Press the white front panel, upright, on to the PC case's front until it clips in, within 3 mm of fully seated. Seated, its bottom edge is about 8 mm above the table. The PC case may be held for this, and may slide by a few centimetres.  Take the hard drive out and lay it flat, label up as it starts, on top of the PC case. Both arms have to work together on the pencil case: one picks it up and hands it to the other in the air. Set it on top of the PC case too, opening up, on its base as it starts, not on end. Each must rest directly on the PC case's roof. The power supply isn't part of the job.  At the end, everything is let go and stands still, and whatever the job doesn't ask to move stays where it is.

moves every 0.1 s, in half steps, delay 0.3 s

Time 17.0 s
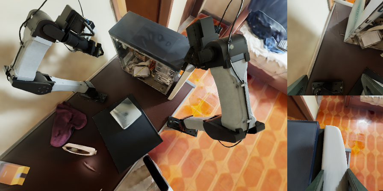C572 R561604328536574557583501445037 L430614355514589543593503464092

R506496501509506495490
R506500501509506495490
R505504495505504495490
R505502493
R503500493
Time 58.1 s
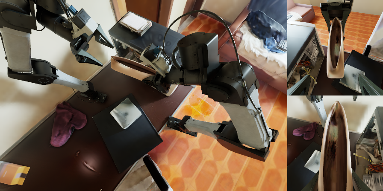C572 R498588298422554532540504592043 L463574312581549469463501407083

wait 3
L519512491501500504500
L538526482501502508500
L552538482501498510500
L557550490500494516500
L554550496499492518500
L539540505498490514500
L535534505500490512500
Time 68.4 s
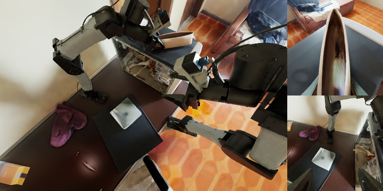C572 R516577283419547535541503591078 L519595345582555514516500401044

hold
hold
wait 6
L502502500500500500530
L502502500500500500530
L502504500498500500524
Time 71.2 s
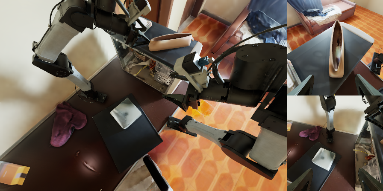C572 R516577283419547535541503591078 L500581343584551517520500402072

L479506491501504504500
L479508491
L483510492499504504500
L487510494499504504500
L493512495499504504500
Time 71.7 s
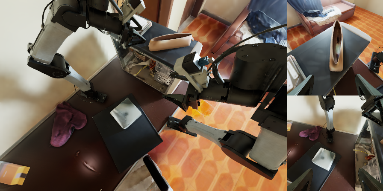C572 R516577283419547535541503591078 L495579342585550517519500402072

L495514497499506506500
L495514497499506506500
L497510496
L501504496
L500504498
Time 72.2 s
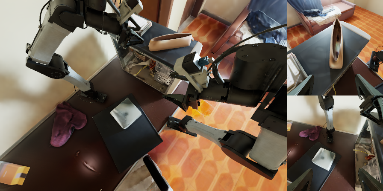C572 R516577283419547535541503591078 L494580342584551516519500402072

hold
hold
hold
hold
hold
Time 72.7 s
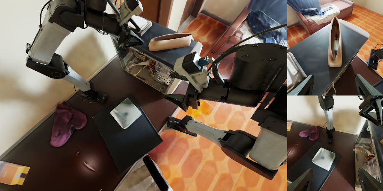C572 R516577283419547535541503591078 L494580341584552514517500401072

hold
hold
hold
hold
hold
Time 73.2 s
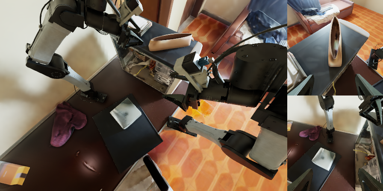C572 R516577283419547535541503591078 L494581341584552514517500401072

hold
hold
hold
hold
hold
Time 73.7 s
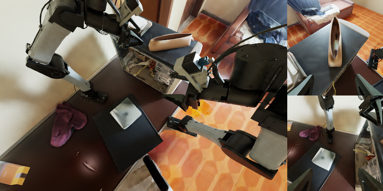C572 R516577283419547535541503591078 L494581341584552514517500401072

done
